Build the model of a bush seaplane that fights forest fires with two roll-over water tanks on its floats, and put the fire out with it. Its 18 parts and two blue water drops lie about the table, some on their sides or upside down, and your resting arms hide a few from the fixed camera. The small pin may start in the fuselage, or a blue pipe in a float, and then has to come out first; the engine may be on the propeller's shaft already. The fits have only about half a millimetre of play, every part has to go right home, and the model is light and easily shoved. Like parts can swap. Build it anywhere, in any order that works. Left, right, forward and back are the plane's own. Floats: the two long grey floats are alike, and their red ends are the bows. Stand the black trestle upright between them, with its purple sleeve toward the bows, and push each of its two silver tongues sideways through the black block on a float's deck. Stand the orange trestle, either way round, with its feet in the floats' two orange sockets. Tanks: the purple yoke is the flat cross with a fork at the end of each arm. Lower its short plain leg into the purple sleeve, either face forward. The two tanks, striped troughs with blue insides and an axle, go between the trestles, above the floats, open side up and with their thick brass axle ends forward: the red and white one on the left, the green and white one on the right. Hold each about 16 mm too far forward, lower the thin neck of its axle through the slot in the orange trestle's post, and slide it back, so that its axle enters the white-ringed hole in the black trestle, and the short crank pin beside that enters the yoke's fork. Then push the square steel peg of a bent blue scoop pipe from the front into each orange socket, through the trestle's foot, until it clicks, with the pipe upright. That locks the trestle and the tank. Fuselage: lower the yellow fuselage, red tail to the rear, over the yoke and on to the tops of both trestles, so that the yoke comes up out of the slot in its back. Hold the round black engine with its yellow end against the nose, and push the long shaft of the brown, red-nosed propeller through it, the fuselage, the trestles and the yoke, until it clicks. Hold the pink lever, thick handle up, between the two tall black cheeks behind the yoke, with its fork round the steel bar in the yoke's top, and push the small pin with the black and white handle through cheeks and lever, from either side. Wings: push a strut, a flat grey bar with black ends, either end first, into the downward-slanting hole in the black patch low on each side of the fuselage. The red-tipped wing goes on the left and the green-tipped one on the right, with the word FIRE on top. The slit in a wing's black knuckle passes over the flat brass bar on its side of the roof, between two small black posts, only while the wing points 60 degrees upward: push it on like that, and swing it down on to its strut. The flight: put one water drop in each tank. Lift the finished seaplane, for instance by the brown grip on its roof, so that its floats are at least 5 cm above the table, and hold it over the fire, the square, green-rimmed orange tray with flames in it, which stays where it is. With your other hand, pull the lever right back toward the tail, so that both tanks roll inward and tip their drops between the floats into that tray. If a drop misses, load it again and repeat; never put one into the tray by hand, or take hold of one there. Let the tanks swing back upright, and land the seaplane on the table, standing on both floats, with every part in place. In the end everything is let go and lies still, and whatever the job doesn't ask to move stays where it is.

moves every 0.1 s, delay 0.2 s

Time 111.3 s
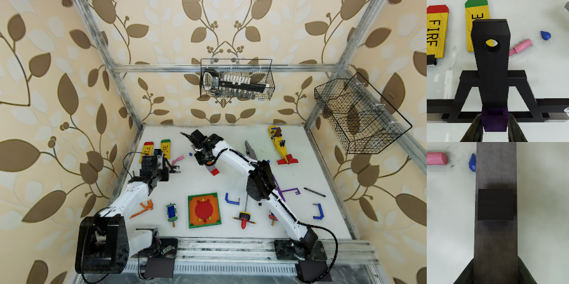C550 R485699388486592536588495547034 L434691368499573569600502500024

R489516507510523510490 L509442531541503499490
R488508508511519511490 L508443528539502499490
R488498509510513510490 L507448523533502499490
R489496508508509508490 L507455518526502499490
R490494506507505507490 L506458515522502500490
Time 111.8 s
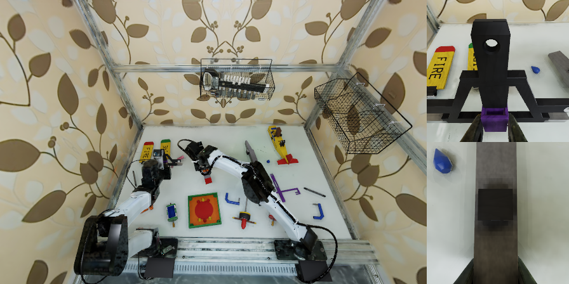C550 R484712387494589544598496522034 L436686375500549587600501499024

R491496504506503505490 L506463512519502500490
R493499501504501503490 L506468509516502500490
R492495502504501503490 L506471507514503500490
R494497501503501503490 L506472506513503500490
R495500500503501502490 L506473506512503500490
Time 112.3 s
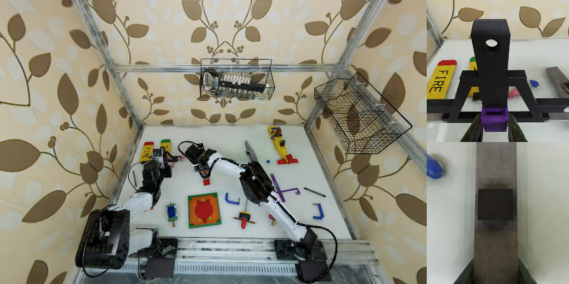C550 R483715389493588548599499516034 L436684377500539592600501500024

R495500499 L506474505511503500490
R496501498 L506474505511503500490
R498502497 L506474505511503500490
R498502496 L506473506511503500490
R498501495 L506473506511503500490
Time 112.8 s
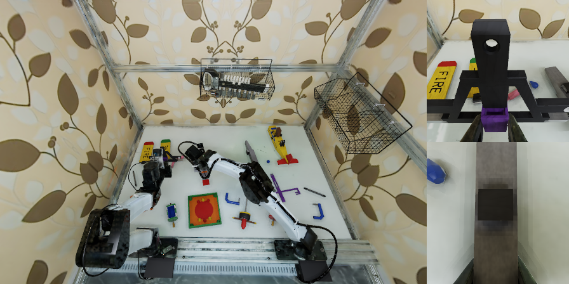C550 R482716390492586551599500515034 L436683377500538592600501500024

R498501496 L506473505511503500490
R498501496 L506474505511503500490
R498501496 L506473506511503500490
R498501495 L506473506511503500490
R498501495 L506473506511503500490
R498501495 L506473506511503500490
R498501496 L506473506511503500490
R498501495 L505474505511503500490
R499501496 L504477504509502500490
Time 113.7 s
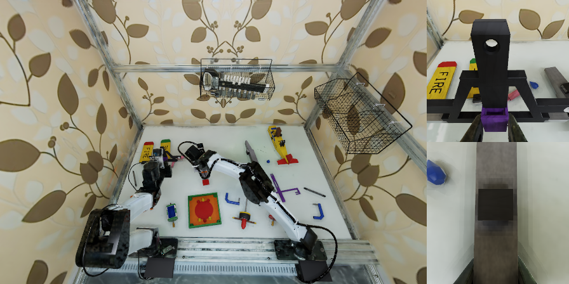C550 R482716390492586551599500515034 L436683377500537593600501500024

R499501496 L503483503507501500490
R498501496 L503489502504501500490
R498501495 L502491501504501500490
R499501496 L501491501503501501490
R499501496 L501491501503501501490
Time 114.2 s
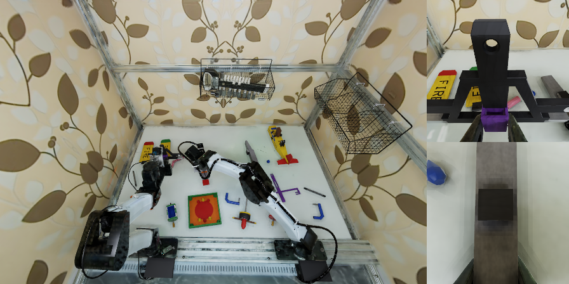C550 R482716390492586551599500515034 L437679378501532595600500499024

R498501495 L501492501503501500490
R498501496 L501492501503501500490
R498501496 L501492501503501500490
R499501496 L501492501503501500490
R498501496 L501492501503501500490
R499501496 L501492501503501500490
R498501495 L501494501
R498501495 L501496501
R498501495
R499501496
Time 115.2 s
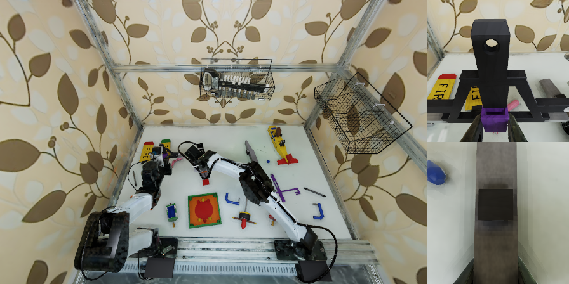C550 R482716390492586551599500515034 L437677379502530596600500498024

R499501495
R499501496498499500523
R499501496498499500523
R499499494498499500520
R500496492
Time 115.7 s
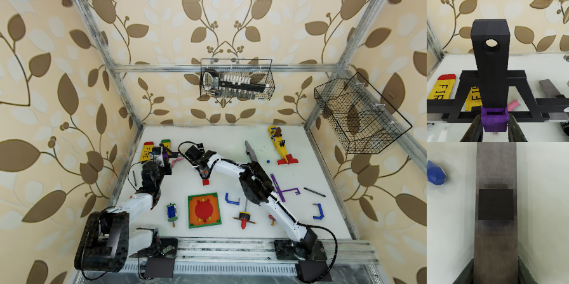C550 R482716390492586551599500515045 L437677379502529596600500498024

R501489487
R502482483498500499500
R503471476498499498500
R504461473498499499500
R508450474498498500500
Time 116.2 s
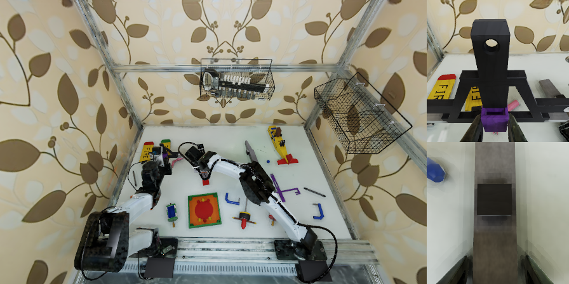C550 R483716388493586551599500515055 L437677379502529596600500498024

R510440480
R522444494501499504500
R533453503500499504500
R533466507499498504500
R535473515499498504500
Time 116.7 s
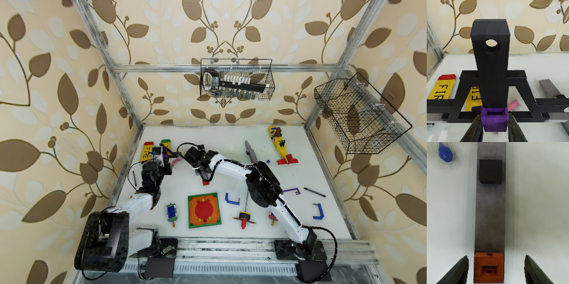C550 R489705378495588547599497516055 L437677379502529596600500498024

R534475517499497504500
R533475515500496504500
R523472513501496505500
R524471513501495506500
R526472514501495506500
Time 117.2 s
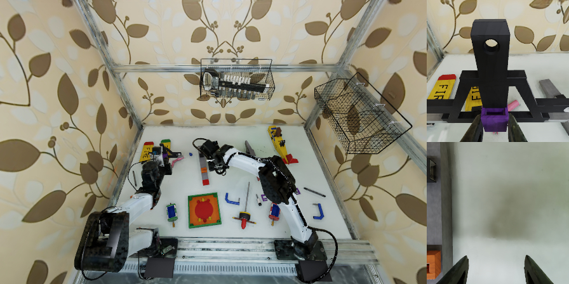C550 R507705383498591541599496514055 L437677379502529596600500498024

R532474513500495505500
R525474512501496504500
R525474513502496504500
R528475513501495504500
R533476512500495504500
